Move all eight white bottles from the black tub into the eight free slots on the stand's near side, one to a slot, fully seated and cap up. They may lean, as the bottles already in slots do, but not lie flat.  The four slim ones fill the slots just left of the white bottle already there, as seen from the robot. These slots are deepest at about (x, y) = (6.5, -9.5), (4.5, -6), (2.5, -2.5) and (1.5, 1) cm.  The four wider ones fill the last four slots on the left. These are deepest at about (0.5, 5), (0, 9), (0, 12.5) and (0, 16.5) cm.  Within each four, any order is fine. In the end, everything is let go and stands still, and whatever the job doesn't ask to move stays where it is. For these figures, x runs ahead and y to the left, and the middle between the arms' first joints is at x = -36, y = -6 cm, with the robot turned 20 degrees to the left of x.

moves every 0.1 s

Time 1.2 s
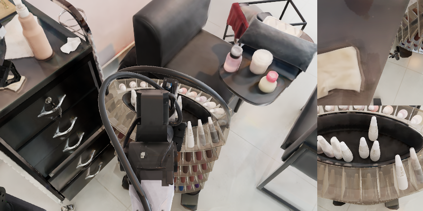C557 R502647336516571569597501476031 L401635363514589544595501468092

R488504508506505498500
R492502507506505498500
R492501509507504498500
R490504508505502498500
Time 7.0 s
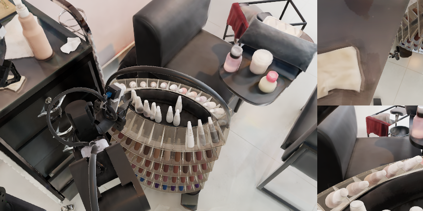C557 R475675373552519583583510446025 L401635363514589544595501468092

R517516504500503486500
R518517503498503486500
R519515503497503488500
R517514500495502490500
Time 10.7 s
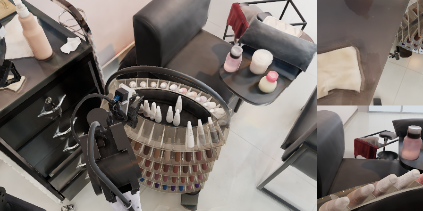C557 R484685381558504582582499442018 L401635363514589544595501468092

R500500499500500500492
R500500499500500500495
R500500499500500500495
R500500499500500500506
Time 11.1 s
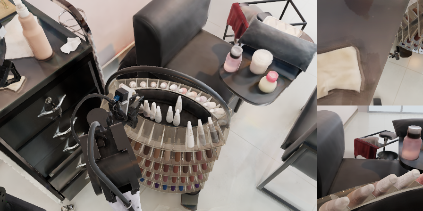C557 R484685381558504582582499442017 L401635363514589544595501468092

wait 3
R499496498
R498491497
R497486496
R497481495501501500500
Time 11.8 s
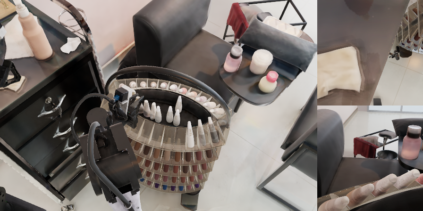C557 R484685381558505582582498442017 L401635363514589544595501468092

R497474494503501500500
R495468493505501499500
R493463492506502496500
R492461491506503494500
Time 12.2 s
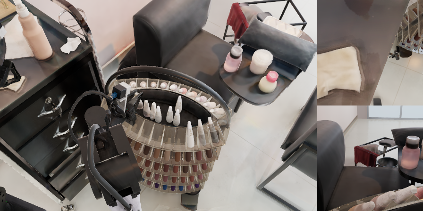C557 R483678381558500581581500442017 L401635363514589544595501468092

R489459490505504493500
R487456491504504493500
R484460493501503499500
R483464495499501505500
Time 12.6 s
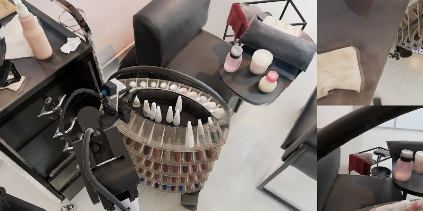C557 R480673379560496580580494440017 L401635363514589544595501468092

R485469496500501511500
R487472497504500516500
R488476498505500519500
R488479499505500520500
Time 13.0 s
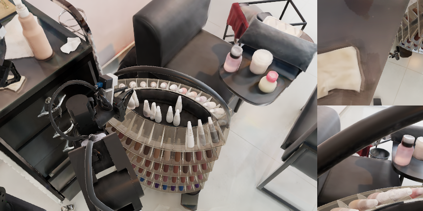C557 R476672379560511579580488442017 L401635363514589544595501468092

R487477500506500523500
R485477501506499524500
R482478502506499526500
R480481504505498528500
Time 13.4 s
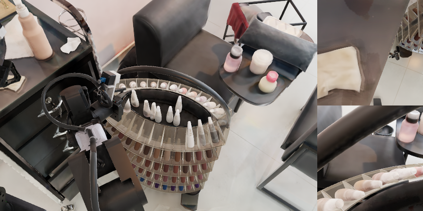C557 R475673378558527577581494441017 L401635363514589544595501468092

R478484504504498530500
R477486504502498531500
R476489505501499532500
R475491506500500532500
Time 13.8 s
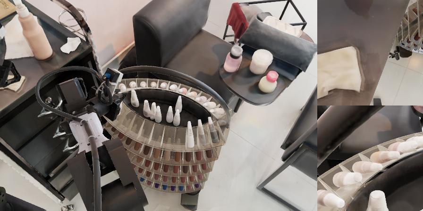C557 R470675378549547574581507442017 L401635363514589544595501468092

R475500508498501528500
R476510510497501524500
R482513509498501516500
R487519507499501503500
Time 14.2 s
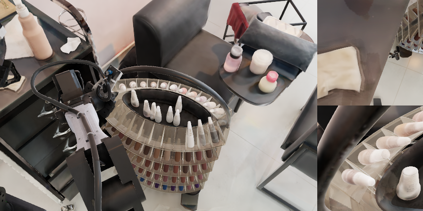C557 R464678380538558572579520442017 L401635363514589544595501468092

R491518507502502492500
R495510507503503491500
R498506505504503487500
R499500506506502485500
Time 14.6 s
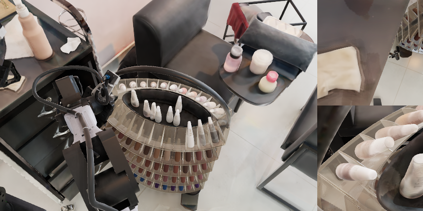C557 R463684382543555572579516441017 L401635363514589544595501468092

R501500506506502484500
R503504503503502486500
R505505500501502489500
R505506500500502491500
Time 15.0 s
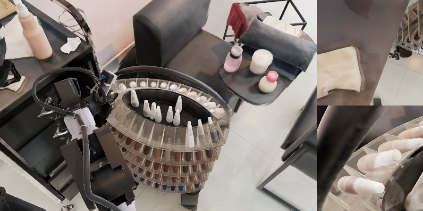C557 R463685385548547574580511441017 L401635363514589544595501468092

R504504498500501493500
R505507499500501493500
R506507499500501494500
R507509497498502494500
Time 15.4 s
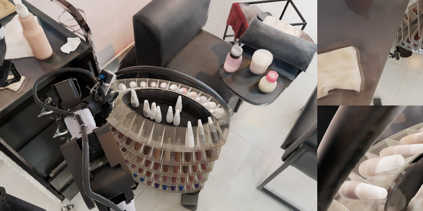C557 R463686386548545575581510442017 L401635363514589544595501468092

R506509496498502496500
R505506496499502496500
R504505496499502497500
R505505496499502497500
R505505496499502497500
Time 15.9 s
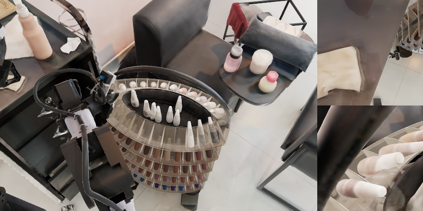C557 R463686386549545575581509442017 L401635363514589544595501468092

R504504496499502497500
R503504497
R502502498
R502502498
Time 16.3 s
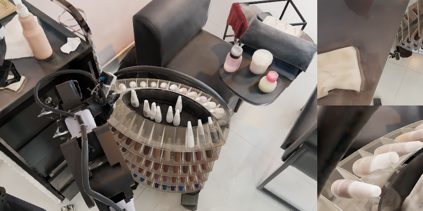C557 R464687385551544574580507441017 L401635363514589544595501468092

R502502499
R501502499
R501502499
hold
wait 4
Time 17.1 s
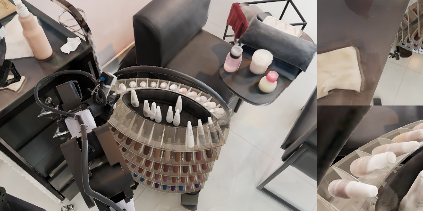C557 R464687385551544574580506440017 L401635363514589544595501468092

R500501500500500500514
R500501500500500500510
hold
R498496501
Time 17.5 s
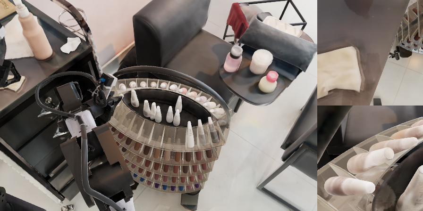C557 R465688385552544573580505440028 L401635363514589544595501468092

R498495501
R499496501
R499496502
R502494499502496500500
R505491496502492499500
R510488489501487497500
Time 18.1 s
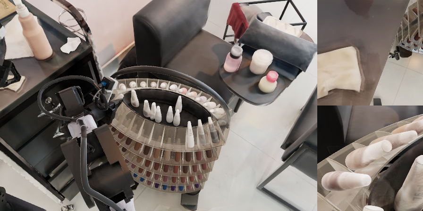C557 R465691383550543576582506443028 L401635363514589544595501468092

R512477489502483497500
R515472489503480495506
R514475489502478494506
R507484492499482494500
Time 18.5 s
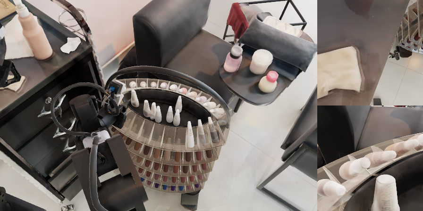C557 R472686378539537584589506455033 L401635363514589544595501468092

R503487493499482494500
R500484494501483496500
R503483494502484496500
R501482497503486497500
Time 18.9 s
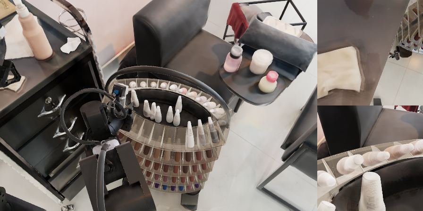C557 R474684375530536588594502467033 L401635363514589544595501468092

R499484497502487497500
R499485497502488498500
R500483497503488498500
R500482497504489499500
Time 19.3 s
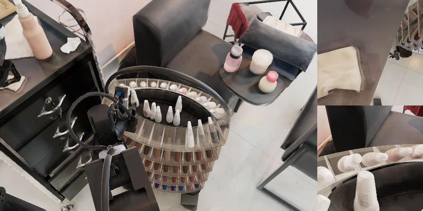C557 R476684373524535591597500475033 L401635363514589544595501468092

R500483497504489499500
R497485499503491499500
R496486500503493500500
R495486501503494500500
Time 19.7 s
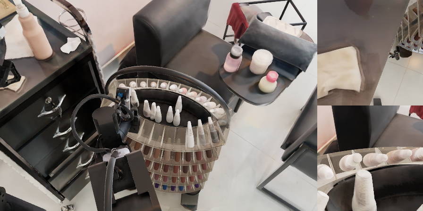C557 R477683372520535592598498479033 L401635363514589544595501468092

R496486501503495501500
R496485502503496501500
R497485502503496501500
R498488501503497501500
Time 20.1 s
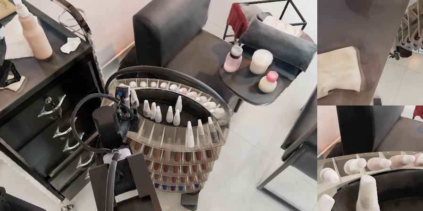C557 R476681373517533593598499482033 L401635363514589544595501468092

R498493501
hold
hold
hold
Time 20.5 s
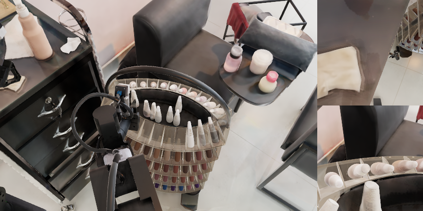C557 R476679373516532593599500484033 L401635363514589544595501468092

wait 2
R502503508505501499500
R504505516510501498500
R507518522508501496500
R508532522502501494500
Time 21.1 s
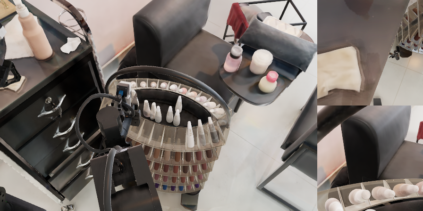C557 R477678377517519597598502483033 L401635363514589544595501468092

R505526521501500495500
R501514521502499497500
R500509520502499498500
R499509518
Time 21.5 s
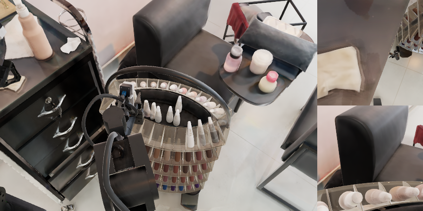C557 R479682382518517597598500482033 L401635363514589544595501468092

R500511516501499499500
R499509513
R499510512
R499510513
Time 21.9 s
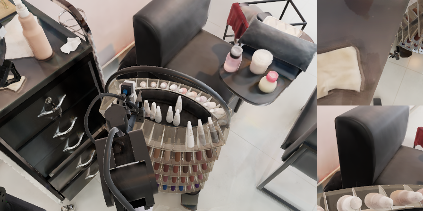C557 R479684384517515597598499483033 L401635363514589544595501468092

R499510514
R499510513
R499508510
R498507508
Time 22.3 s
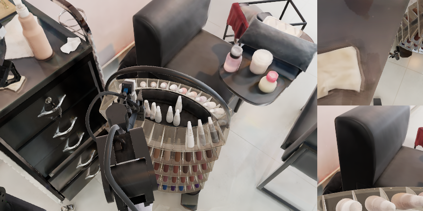C557 R480685386517515597599499483033 L401635363514589544595501468092

R498507507
R498507507
R498507506
R499506504
